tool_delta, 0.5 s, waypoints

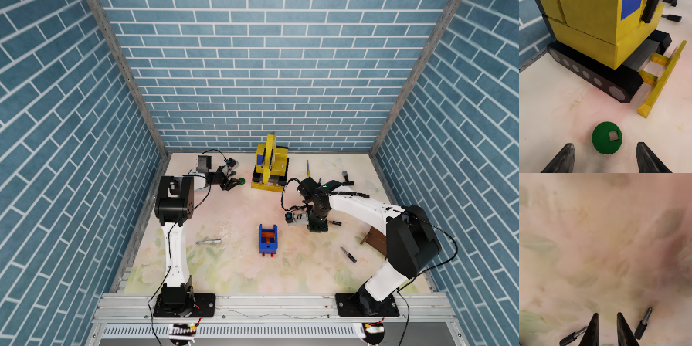R 212 788 380, 0 100 0, 3 0 100, 18. L -104 827 660, 76 49 42, 48 1 -88, 57. Camera 874, 1 77 64, 100 -1 0

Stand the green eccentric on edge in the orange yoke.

R500501500500500500501 L484500530517499489499
